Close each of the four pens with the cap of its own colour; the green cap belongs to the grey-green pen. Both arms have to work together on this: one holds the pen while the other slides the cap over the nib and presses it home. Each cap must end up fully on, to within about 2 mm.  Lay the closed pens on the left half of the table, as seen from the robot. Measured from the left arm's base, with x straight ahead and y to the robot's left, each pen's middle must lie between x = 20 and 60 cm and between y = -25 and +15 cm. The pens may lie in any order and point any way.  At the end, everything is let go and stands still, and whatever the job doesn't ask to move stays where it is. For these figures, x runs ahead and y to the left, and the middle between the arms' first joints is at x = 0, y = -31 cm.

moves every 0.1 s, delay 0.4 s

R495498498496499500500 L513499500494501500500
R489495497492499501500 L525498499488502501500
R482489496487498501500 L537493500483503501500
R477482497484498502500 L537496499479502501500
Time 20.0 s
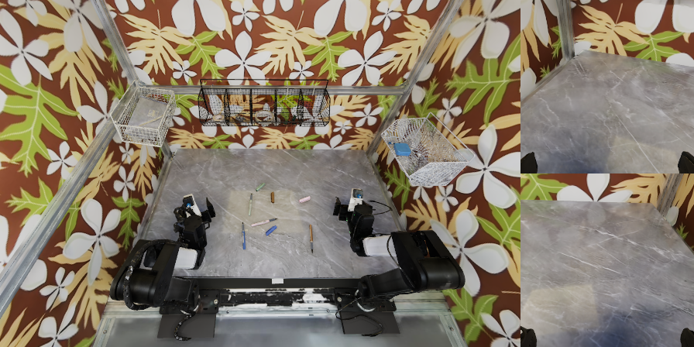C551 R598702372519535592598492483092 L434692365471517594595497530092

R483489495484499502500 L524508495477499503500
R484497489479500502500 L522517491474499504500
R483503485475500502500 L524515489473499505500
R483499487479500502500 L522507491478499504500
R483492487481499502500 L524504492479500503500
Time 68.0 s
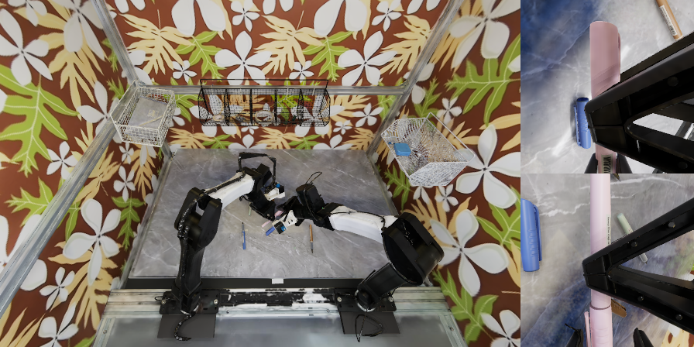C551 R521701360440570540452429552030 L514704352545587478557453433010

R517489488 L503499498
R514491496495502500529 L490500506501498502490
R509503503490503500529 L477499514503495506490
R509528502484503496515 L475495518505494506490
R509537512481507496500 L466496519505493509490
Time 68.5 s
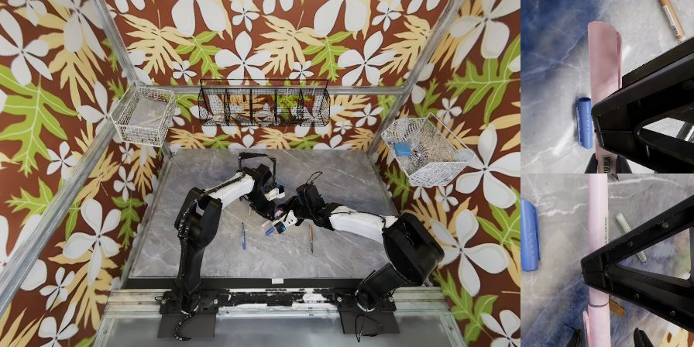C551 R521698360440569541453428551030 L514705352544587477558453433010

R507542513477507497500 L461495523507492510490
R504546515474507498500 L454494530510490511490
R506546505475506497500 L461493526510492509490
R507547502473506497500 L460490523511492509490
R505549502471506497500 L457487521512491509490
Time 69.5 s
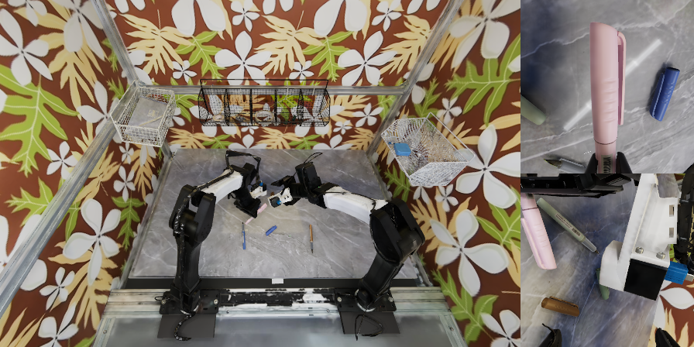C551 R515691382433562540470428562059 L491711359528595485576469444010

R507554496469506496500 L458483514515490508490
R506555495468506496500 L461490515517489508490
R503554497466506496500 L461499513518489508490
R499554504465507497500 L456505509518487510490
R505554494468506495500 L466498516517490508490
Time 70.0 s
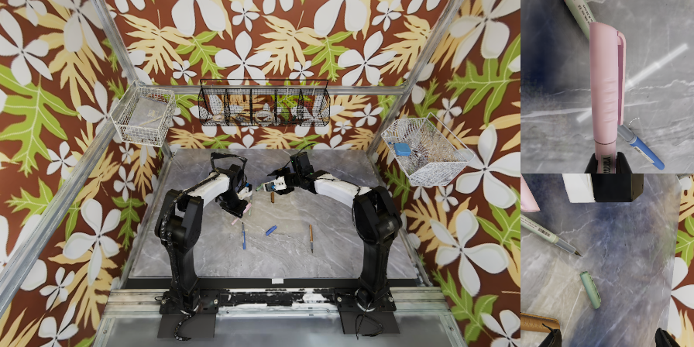C551 R511694393431563535478436573059 L476711358518598494584482450010

R507557490467506495500 L479499523516493505490
R506556488466506495500 L488501525515495502490
R504554493468506495500 L490506521513496501490
R506555490468506495500 L490506518511496502490
R509556485469505494500 L491504519510496502490
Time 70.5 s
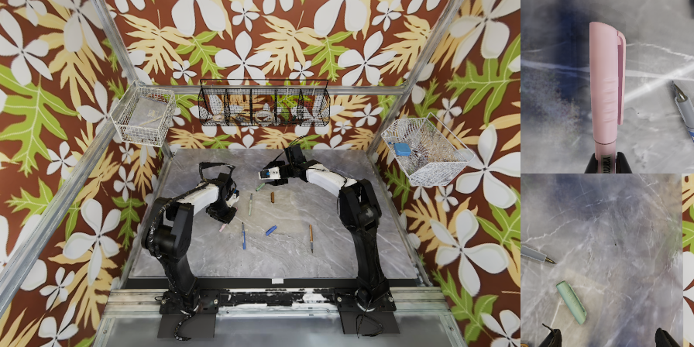C551 R506697403430565529485446583059 L465717356509600502590493456010

R510554482470504493500 L492501519509496501490
R511553481472504493500 L493500517508496501490
R512552480473503493500 L492498516507497501490
R512553479473503493500 L492497515507497502490
R512552481474503493500 L492497514507497502490
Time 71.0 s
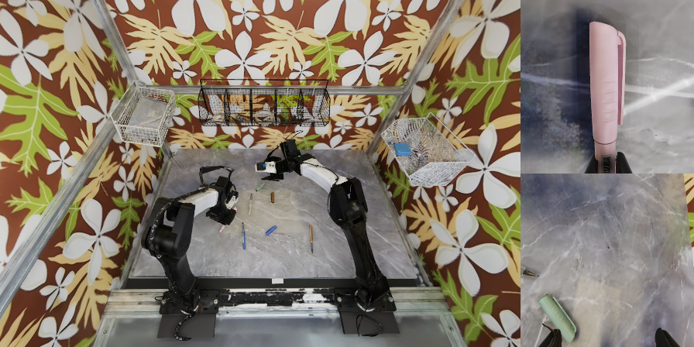C551 R502699410428565525491455589059 L465722357509599507590495457010

R512553481474503493500 L492497514507497502490
R513552478475503493500 L492497513506497502490
R514551475476502492500 L492497513506497502490
R515550474477502492500 L492497513506497502490
R514549475478501492500 L492496513506497502490
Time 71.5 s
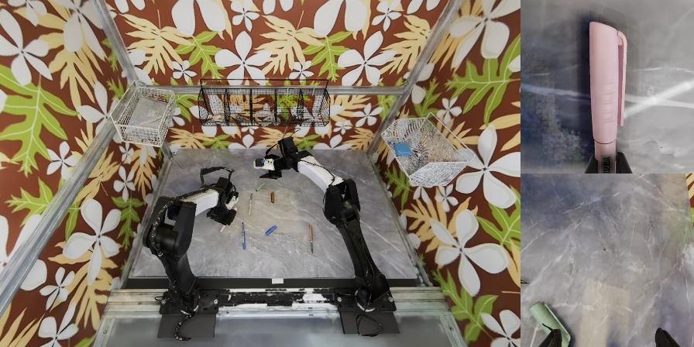C551 R500700413428565523493461592059 L465723357509599508590495457010

R514549476479501492500 L492497513506497502490
R514549476479501492500 L492496513506497502490
R514545476481501493500 L493497512506497501490
R511532479484501494500 L496496507504498501490
R508519483489501496500 L500496502
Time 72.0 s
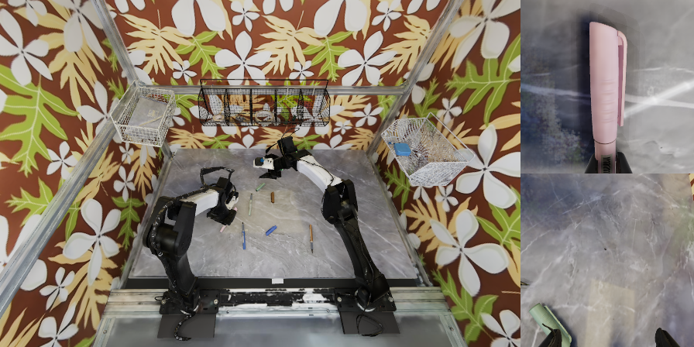C551 R500701413428566520494464593059 L465723358509599509590496457010

R505510487492500497500 L502496499
R503507490495500498500 L503496499
R502504494497499499500 L503496499
R501502497 L503496499
L502496499
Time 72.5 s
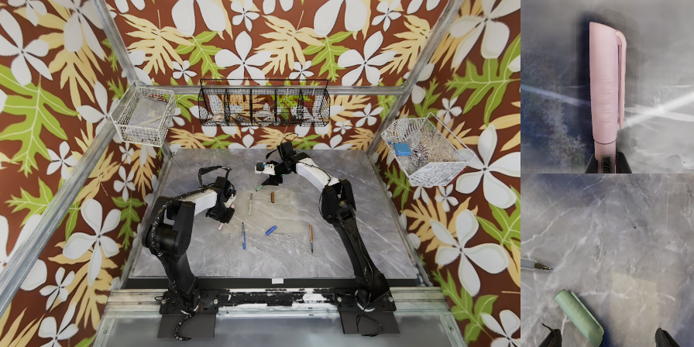C551 R503712409432572512494478597059 L462723361506599514592500460010

R499498501 L501496499
R499498501 L501497499
R499497502
R499498502
R499498502
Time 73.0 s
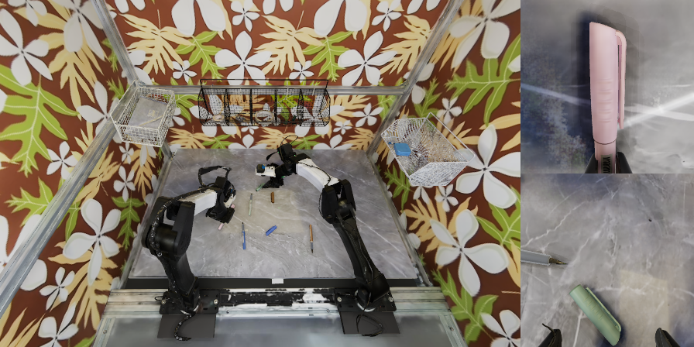C551 R504713407433574509493482598059 L462723361506599514592500460010

R499498502
R499498502
R499498502
R494500500 L500499501500501500520
R489503499 L500498501500501500520
R486512497 L501491501500501499516
R486519498 L501483501
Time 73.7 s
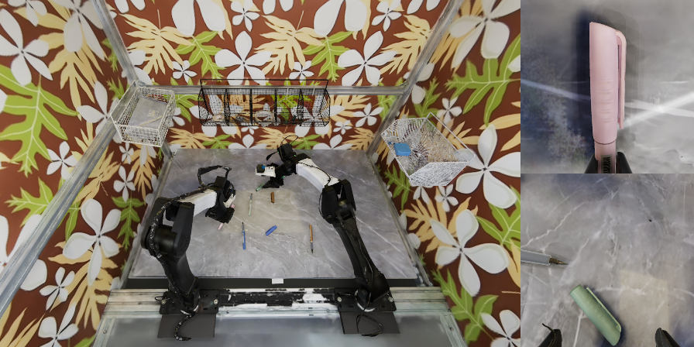C551 R504713407433574509493482598059 L462722361506599514592500460010

R488525498 L502483503
R492529498 L502487504
R497529499 L502495502
R499524499499503499500
R499518499 L502499501
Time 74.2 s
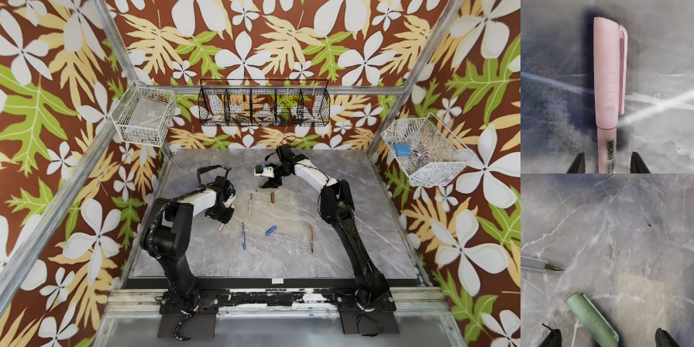C551 R501715407432573509492480598059 L462719360506599514592500460029

R499514500 L502499501
R500514499499502498500 L502499502
R502517497498502496500 L502499502
R503520496497502496500 L501499502
R504522495497502495500
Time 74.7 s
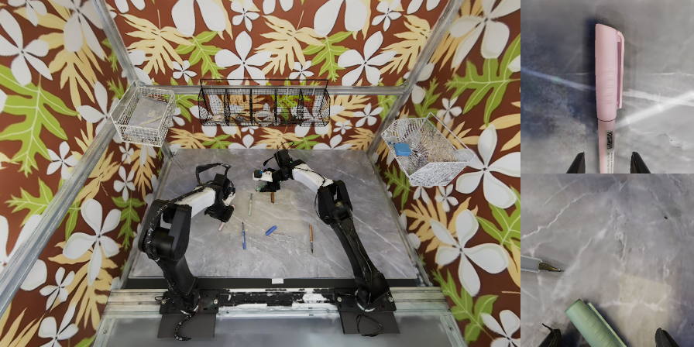C551 R500721407431572510493480598059 L462718360506599513592500460029

R504523495497502495500
R504523494496502495500
R504523495496502495500
R504523495496502495500
R504524495496502495460
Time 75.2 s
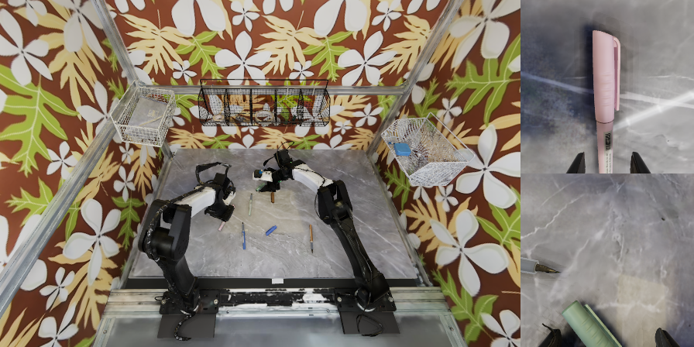C551 R500721407431572510493480598059 L462718361507599514591499459029

R504524494496502495460
R504520496497502495460
R505519495497503495480
R505508494496503495489
R503495496497502496489
R504487495500500497489
R504481495502498498490
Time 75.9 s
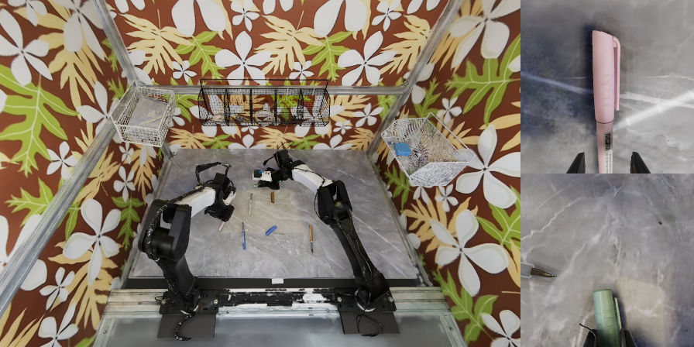C551 R499721408430571510493478597012 L462718361507599514591499459029

R506472490509493502490 L505490502500497501500
R510463482514488505490 L510478505500494501500
R511462477516487507490 L521479512501489501500
R508459482519486510490 L530486515501486501500
R506458489522487512490 L534497515499484502500
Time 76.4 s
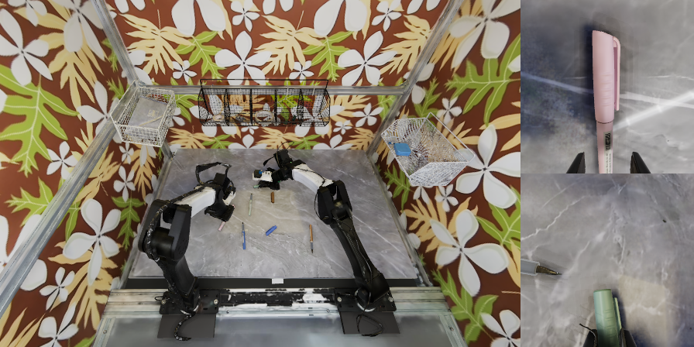C551 R500721406431572509491479597012 L462717361507599514591499460029

R503461495519490511490 L523505509497485502500
R503462494519491511490 L520506513498484503500
R502463492519491511490 L519505515500484503500
R504466489518491510490 L521504520501484503500
R503465492517492510490 L520505516501486502500
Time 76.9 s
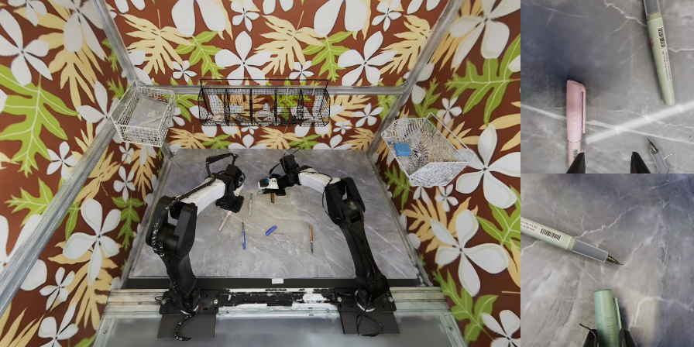C551 R506719395427568505478468592012 L476710368508598517595498469029

R501466497516494509490 L512505510500488503500
R501467496515494508490 L506505509500490503500
R501469494514494508490 L504504508500491503500
R502470493514494507490 L504504508500492503500
R502471494513495507490 L504505507500493503500
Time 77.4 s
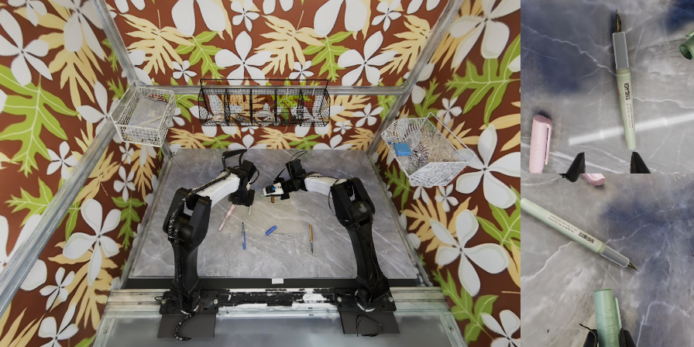C551 R508716390421561507473456585012 L485711375505598518598498483029

R502471496512496507490 L504505506500494503500
R502471496512496507490 L503505505500495503500
R502472495512496507490 L503505505500495503500
R502472495511496506490 L502505505500495503500
R501473498510497506490 L500505503500496503500
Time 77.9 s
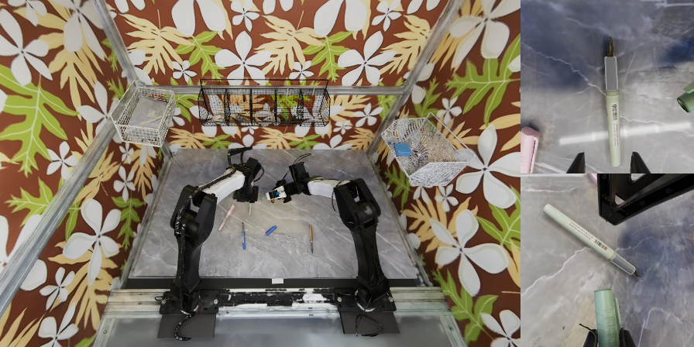C551 R509715387418557507470447580012 L488711379504598518599498490029

R500473501508498505490 L498505501500497503500
R500475501507499504490 L497504500500497503500
R500476501506499504490 L497504500500498503500
R500476501506499504490 L497504500501498503500
R500476500505499504490 L498504501501498503500
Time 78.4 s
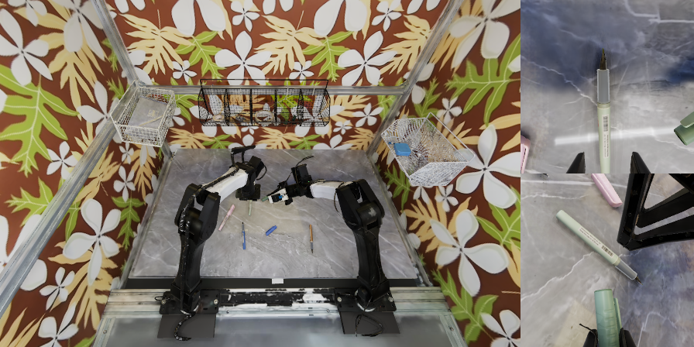C551 R510714385416554508469442575012 L490711380504598519600498493029

R500479501505499503490 L498504500500499503500
R500486501503500502490 L499504500
R500496500 L499502501
R501503499
R501504499 L500498501
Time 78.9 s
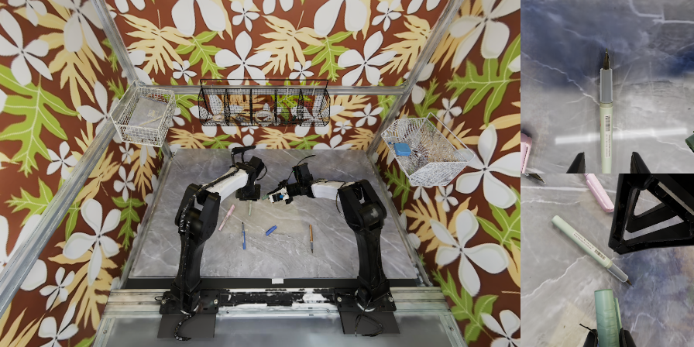C551 R509708385415551509470438573012 L489712380502598519600499494029

R500503500
R500503500
R500503500
R500503500
R500503500
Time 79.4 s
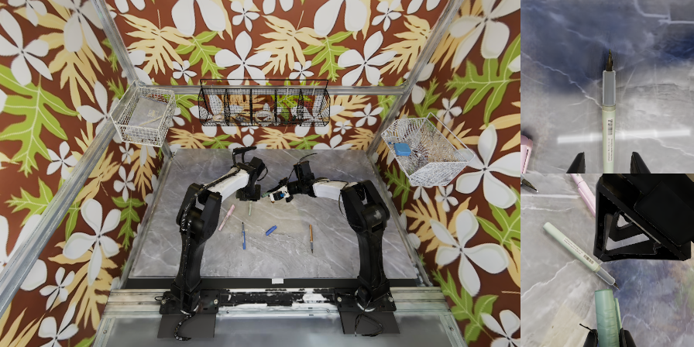C551 R509707385414550510471437572012 L489713381500598519600501495029

R500503500
R500503500
R500503500 L501510500
R500503500 L501521500
R500503500 L501527500
R500503500 L500532498
R500503500 L500528498
R500503500 L500521499
R500503500 L500515499
R500502500 L500514498
R500502500 L499515496
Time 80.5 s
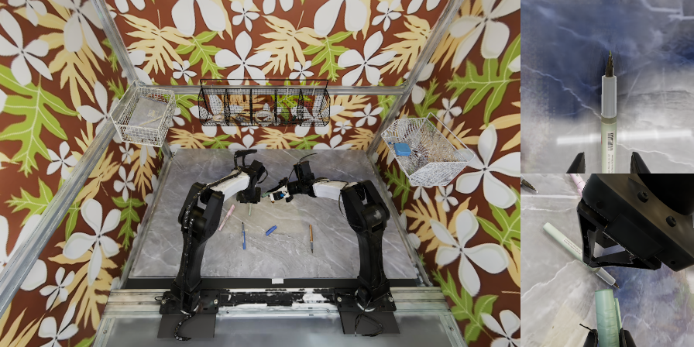C551 R509707385414550510471437572012 L489719381500598518600501495029

R500502500 L497516494498500501500
R500502500 L497517492497500501500
R500502500 L497516492497500502500
R500502500 L497514492497500501500
R500502500 L497513493
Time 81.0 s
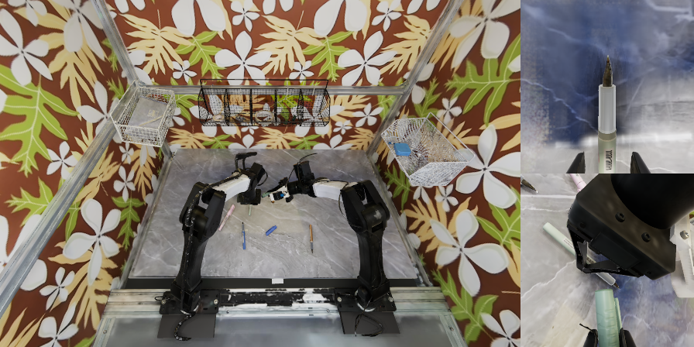C551 R509707385414550510471437572012 L489722381501598519600500495029

L497511493498500501471
L497511493498500501471
L499510494498500500489
L499508494498500500490
L500497497499500500490
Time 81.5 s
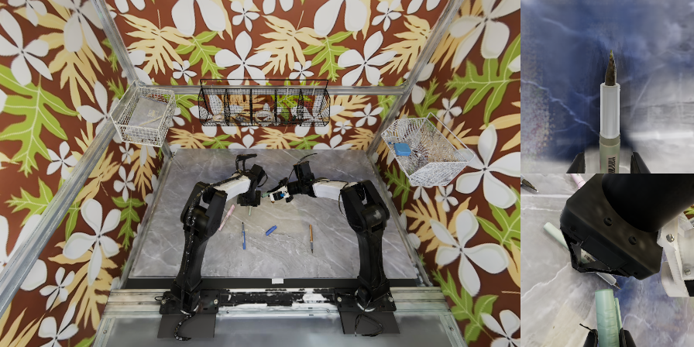C551 R509707385414551510471437572012 L489723381500598518600502495011

L501485499501500499490
L501473496500504499490
L501461495501508498490
R500499493504498501490 L501458482501513497490
R500497487507496503490 L500460468501517496490
R500495481511494505490 L499467457500519496490
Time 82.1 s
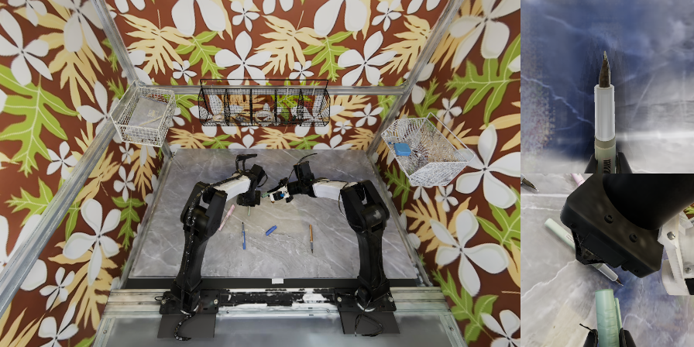C551 R510707385414551510471437572012 L489723380499599517600502494011

R498485488512494505490 L499482463498515498490
R495473489517493508490 L500489463498516498490
R493464487521491510490 L499493460498517497490
R493465478523490511490 L497491451498519497490
R492467483520490510490 L501488465501515496490
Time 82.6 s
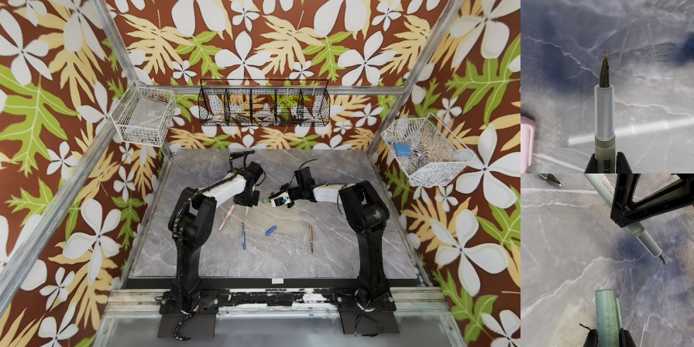C551 R512714380415552508469439573012 L488710371503598518598501479011

R491468483520490511490 L503488468502515495490
R491468485520491511490 L503492468501515495490
R492469482519491510490 L501495465500515496490
R491469484519492510490 L503493470500514496490
R491469488518492509490 L503493475501512496490
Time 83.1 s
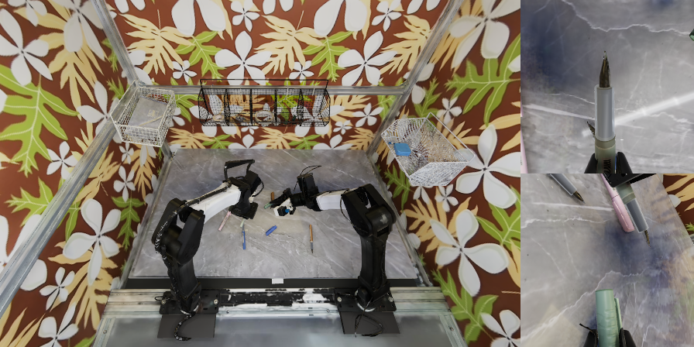C551 R512711374412546510469427560012 L487708357506599516593500462011

R493471493515494508490 L502496483500508496490
R492472493514494508490 L504498485500507497490
R490474491513494507490 L507499487500506497490
R489475488512494507490 L508499486500506497490
R489475488512494507490 L508498487500505497490
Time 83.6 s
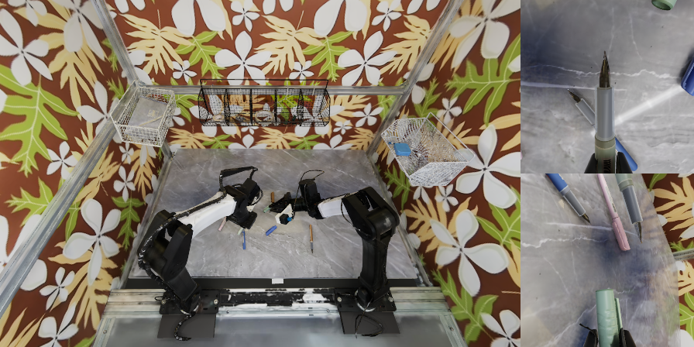C551 R511709368409540511470418550012 L486706347510598515586499449011

R491475490512495507490 L507497489500504497490
R491475491512496507490 L507497489500504497490
R491475492512496506490 L507497488500504497490
R493475494510496506490 L504497490500503497490
R495476498509497505490 L502498492499502497490
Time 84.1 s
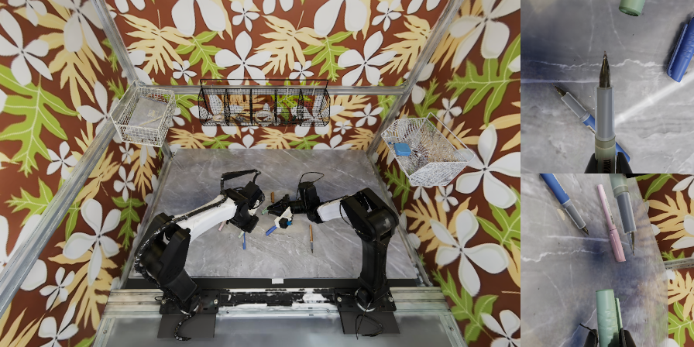C551 R508709365407536510471415544011 L489706344510598514583499445011

R497477500508498504490 L500499493499501497490
R497479499507498504490 L500500493499501497490
R497479499507498504490 L500500493499501497490
R497480499507498504490 L500500494
R497482499506498504490 L501498496
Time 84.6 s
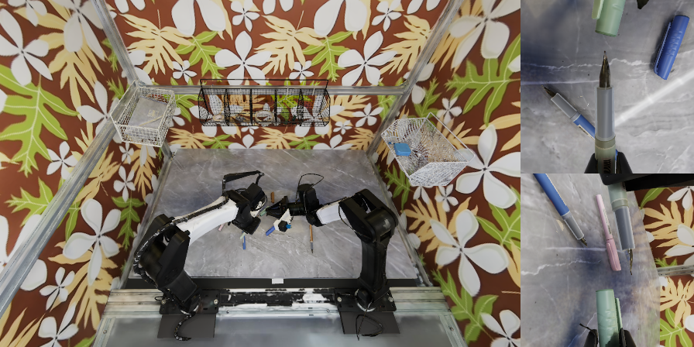C551 R507708363406534510472413540011 L491705343511598515582499443011

R498489498504498502490 L502498499
R499496497
R500500497
R500501498
hold
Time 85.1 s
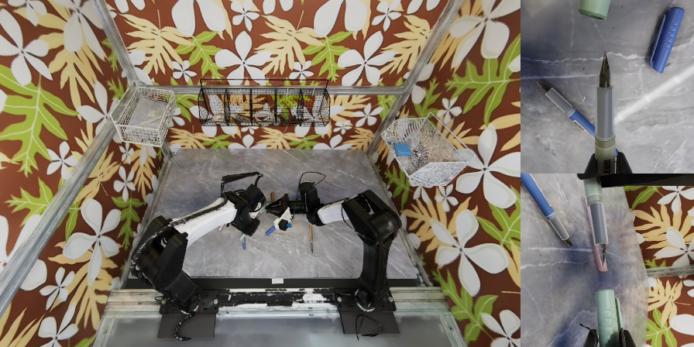C551 R506702363405530511475409534011 L490705341514598514582497442011

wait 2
R501500499
R502500497499500501490
R503500495
R503500495
R502498496499500502490
R500496497
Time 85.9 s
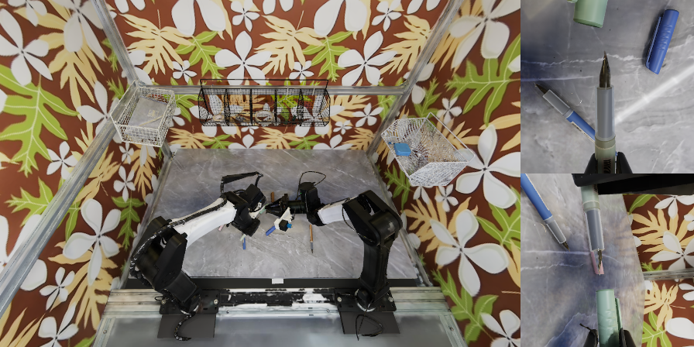C551 R506702362405530510475409533011 L491705341514598514581496442011

R500497499
R500497500
R499497501
R499497501
R499497501
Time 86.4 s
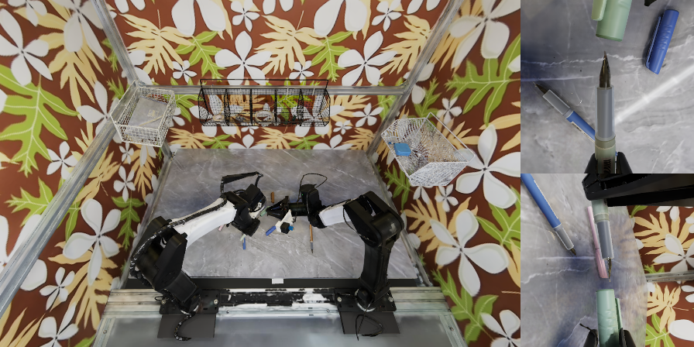C551 R507703360405530509475410534011 L491705341514598514581496442011

R500498502
R500498501
hold
hold
hold
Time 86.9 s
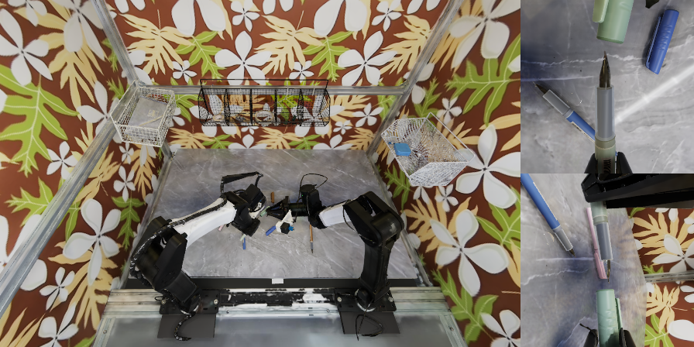C551 R507702360405529509475409534011 L491705341514598514581496442011

hold
R497500498500499500490
R495500495500498500490
R493500493
R493500492500497500490
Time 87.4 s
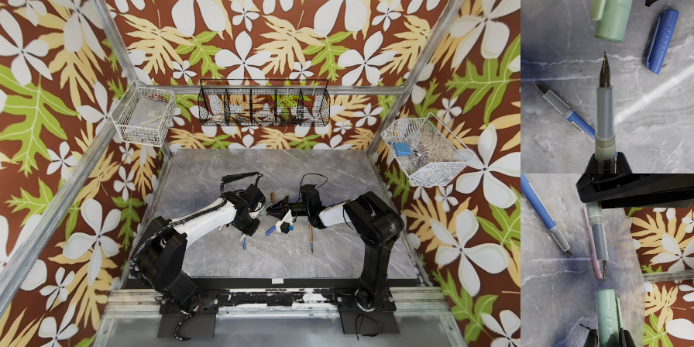C551 R507702360405529509476409535011 L491705341514598514581496442011

R495500495 L499500501
R497500497 L498500501
R498501498 L496500502500499501490
R498501498 L495500504500498501490
R497501498500499500490 L494500505
R498502498 L493500505500497500490
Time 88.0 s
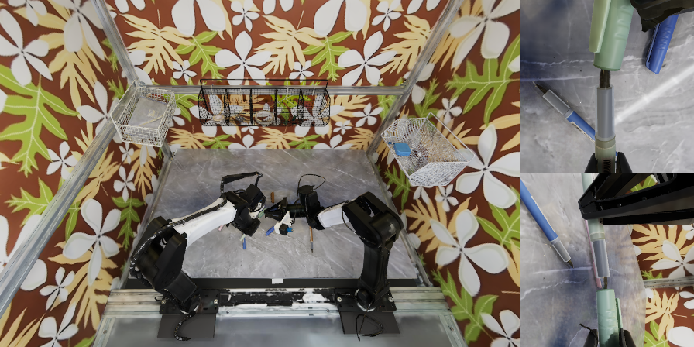C551 R505702358404528506475409534011 L491705341514598514581496442011

R497502497 L494500504
R496502496500498500490 L494500505500497501490
R495502495 L494500504
R495503494 L495500504
R494503493499497500490 L497500503501498501490
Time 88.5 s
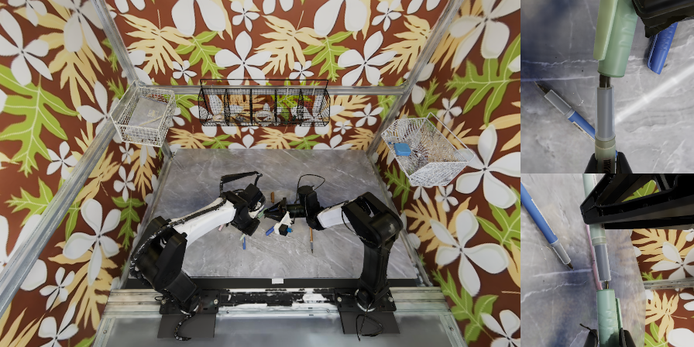C551 R505702357404528506475409534011 L490705341515598513581495442011

R495504493 L499500501501499501490
R496504494 L501500500501500501490
R495503494 L503500498501501501490
R496503494 L504500497
R496503494 L505500497501502501490
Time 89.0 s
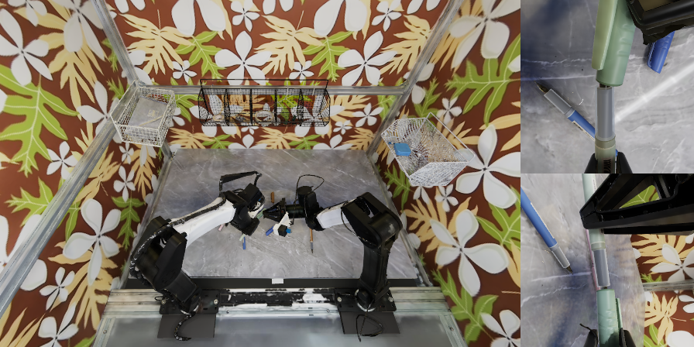C551 R504702356404528505475409533011 L490705341515598513581495442011

R497503496 L507500496
R497502495 L508500495500503500490
R497502496 L509500495500503499490
R497502496 L510500494500503499490
R497502496 L508500497
R496502496500498500490 L506500499500501498490
